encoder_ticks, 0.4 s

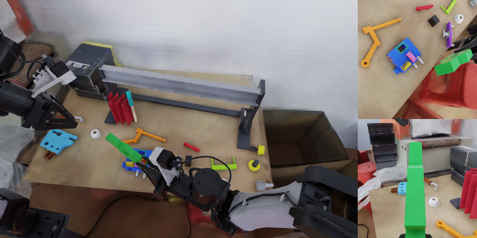R joints 71 114 47 68 1 -1, 167 91 153, 34 94 1, 94 -34 0, 14. L joints -12 65 74 -77 36 16, 199 260 253, 18 -63 -76, -62 -67 41, 26. Camera -49 -39 673, 57 10 -81, 17 -99 0
2859,3342,2578,2823,2059,2041,14,1911,2786,2893,1177,2457,2231,26

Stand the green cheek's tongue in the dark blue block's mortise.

2859,3343,2580,2816,2062,2042,0,1942,2695,2684,1437,2670,1864,42
